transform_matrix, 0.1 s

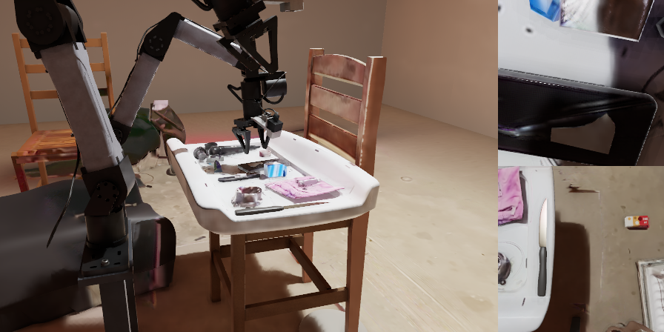R 272 -269 323, 48 0 -88, 0 -100 0, 92. L 407 187 67, 8 -2 -100, -94 -35 -6, 67. Camera 56 -914 345, 27 92 -28, 96 -29 -1
right matrix: 0.876 0.000 0.483 0.272 -0.003 -1.000 0.004 -0.269 0.483 -0.005 -0.876 0.323; gripper: 0.092
left matrix: 0.346 -0.935 0.077 0.407 -0.937 -0.349 -0.021 0.187 0.046 -0.065 -0.997 0.067; gripper: 0.067

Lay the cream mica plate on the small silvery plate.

right matrix: 0.875 -0.001 0.483 0.272 -0.003 -1.000 0.004 -0.268 0.483 -0.005 -0.875 0.323
left matrix: 0.229 -0.973 0.009 0.403 -0.973 -0.229 -0.005 0.196 0.007 -0.007 -1.000 0.068
